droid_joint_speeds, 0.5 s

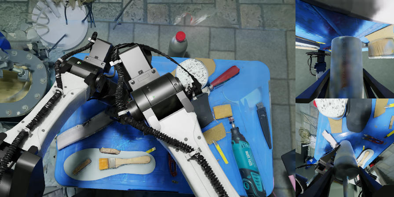R joints 33 106 102 -79 0 97, 311 -25 187, 10 7 -99, -89 -44 -13, 60. L joints -18 116 82 -55 52 -87, 319 -13 100, -23 -75 -62, 94 -33 6, 68. Camera 204 -33 826, 20 1 -98, 7 -100 0

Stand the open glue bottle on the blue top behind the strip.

[0.00, 0.00, 0.00, 0.00, 0.00, -0.01, 0.48, 0.00, 0.01, -0.01, 0.01, 0.00, -0.01, 0.58]
